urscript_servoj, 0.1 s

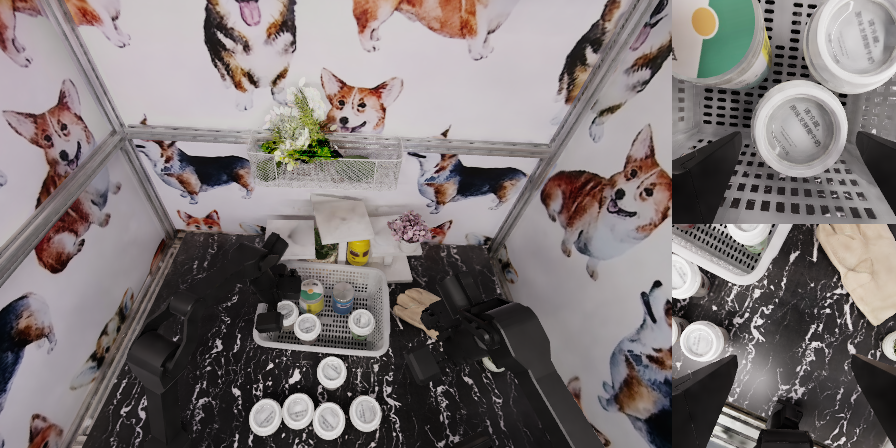R joints 21 63 76 -89 -1 -3, 171 -236 241, 23 10 -97, 41 -91 0, 82. L joints -22 111 88 -61 13 65, 343 122 93, 1 -24 -97, -100 -3 0, 81. Camera -91 -11 893, 69 -1 -72, 1 -100 3
servoj([0.3736, 1.1017, 1.3327, -1.5509, -0.0138, -0.0509]) # right
rq_move(13) # right
servoj([-0.3891, 1.9378, 1.5288, -1.0601, 0.2274, 1.1332]) # left
rq_move(15) # left

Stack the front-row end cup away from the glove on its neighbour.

rq_move(11) # right
servoj([-0.3795, 1.9243, 1.5653, -1.1119, 0.2274, 1.1436]) # left
rq_move(11) # left
